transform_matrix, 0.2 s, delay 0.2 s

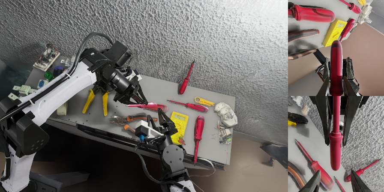R 390 -55 120, 83 54 -15, 48 -55 68, 48. L 407 -2 151, -20 -80 -57, 44 -59 68, 21. Camera 216 -70 750, 34 11 -93, 31 -95 0
right matrix: -0.285 0.483 0.828 0.390 0.638 -0.549 0.540 -0.055 0.715 0.682 -0.152 0.120; gripper: 0.048
left matrix: 0.875 0.443 -0.196 0.407 0.118 -0.588 -0.800 -0.002 -0.470 0.677 -0.567 0.151; gripper: 0.021

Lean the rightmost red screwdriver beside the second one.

right matrix: -0.243 0.486 0.839 0.408 0.644 -0.566 0.515 -0.044 0.725 0.666 -0.176 0.115
left gripper: 0.000
